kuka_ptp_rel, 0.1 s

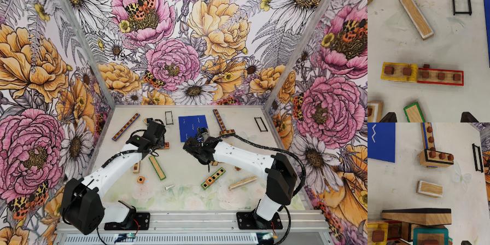R joints 54 100 80 -66 51 36, 301 -116 164, 66 -43 -62, 3 -81 59, 56. L joints -28 77 61 -39 -23 -29, 335 200 172, 65 8 -76, 14 -99 1, 54. Camera -124 54 866, 64 -1 -77, -1 -100 1

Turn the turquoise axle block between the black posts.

R: PTP_REL {A1 0.01, A2 -0.16, A3 -0.06, A4 0.08, A5 -0.21, A6 -0.01}
L: GRIP(55.0)
